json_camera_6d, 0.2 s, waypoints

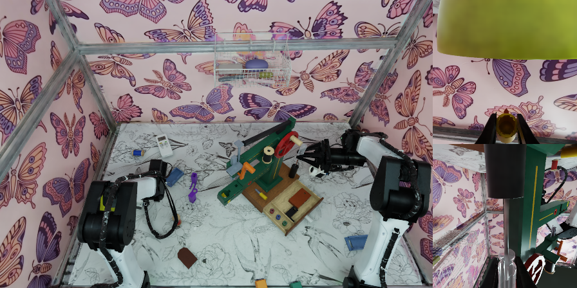R 292 36 866, -97 -4 22, -17 76 -63, 17. L -367 159 853, -98 2 18, -10 78 -62, 23. Camera 880, -2 -64 -77
{"right": {"position": [0.292, 0.036, 0.866], "rotation": [0.141, 0.654, 0.743, -0.173, 0.755, -0.632], "gripper": 0.017}, "left": {"position": [-0.367, 0.159, 0.853], "rotation": [0.154, 0.629, 0.762, -0.097, 0.777, -0.622], "gripper": 0.023}}

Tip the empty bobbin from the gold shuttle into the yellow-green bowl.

{"right": {"position": [0.292, 0.036, 0.864], "rotation": [0.154, 0.645, 0.749, -0.168, 0.764, -0.623], "gripper": 0.002}, "left": {"position": [-0.367, 0.163, 0.851], "rotation": [0.155, 0.633, 0.758, -0.094, 0.774, -0.627], "gripper": 0.012}}
